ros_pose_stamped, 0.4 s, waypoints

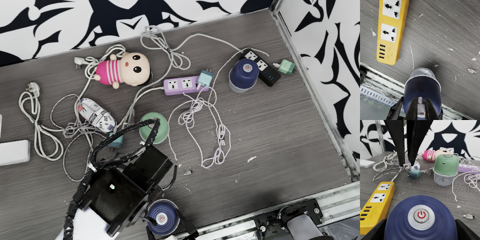R 97 48 99, 96 25 -12, 26 -97 2, 81. L 166 90 158, -2 4 -100, 55 -84 -5, 10. Camera 147 -4 772, 30 -9 -95, -26 -96 1
right_pose: {position: {x: 0.0969, y: 0.0481, z: 0.0986}, orientation: {x: -0.742, y: -0.105, z: -0.657, w: 0.077}}
right_gripper: {position: 0.0805}
left_pose: {position: {x: 0.1662, y: 0.0900, z: 0.1578}, orientation: {x: -0.958, y: -0.285, z: 0.005, w: 0.024}}
left_gripper: {position: 0.0101}

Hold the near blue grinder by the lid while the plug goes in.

right_pose: {position: {x: 0.0969, y: 0.0482, z: 0.0985}, orientation: {x: -0.742, y: -0.105, z: -0.658, w: 0.076}}
right_gripper: {position: 0.0403}
left_pose: {position: {x: 0.1662, y: 0.0852, z: 0.1573}, orientation: {x: -0.957, y: -0.288, z: 0.008, w: 0.020}}
left_gripper: {position: 0.0000}
